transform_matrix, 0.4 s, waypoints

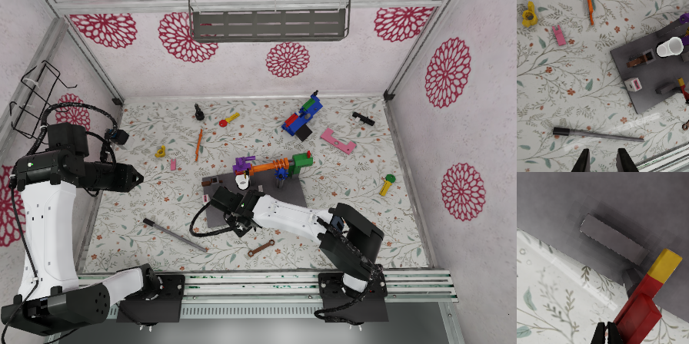R 191 23 64, 15 13 -98, 66 -75 1, 0. L 255 297 267, 35 -30 -89, -23 -95 22, 21. Camera -42 -35 905, 44 1 -90, -1 -100 -2
right matrix: 0.733 0.662 0.154 0.191 0.650 -0.749 0.129 0.023 0.201 0.005 -0.980 0.064; gripper: 0.000
left matrix: 0.909 -0.232 0.347 0.255 -0.129 -0.947 -0.295 0.297 0.397 0.224 -0.890 0.267; gripper: 0.021

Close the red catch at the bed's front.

right matrix: 0.742 0.652 0.155 0.199 0.638 -0.758 0.137 0.003 0.207 -0.003 -0.978 0.065
